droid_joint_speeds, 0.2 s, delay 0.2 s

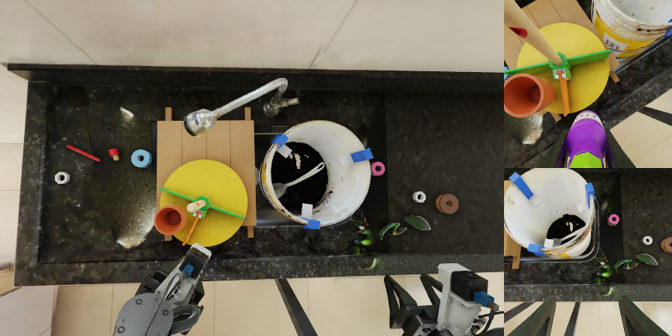R joints -26 68 62 -52 -14 -22, 287 -321 260, 57 0 -82, 0 -100 0, 69. L joints -24 81 65 -45 5 7, 311 77 221, 40 -27 -88, -53 -85 1, 37. Camera 459 -10 692, 8 -7 -99, -1 -100 6

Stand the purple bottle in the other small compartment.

[0.00, 0.00, 0.00, 0.00, 0.00, 0.00, 0.26, 0.00, 0.53, 0.41, 0.13, 0.01, 0.01, 1.00]
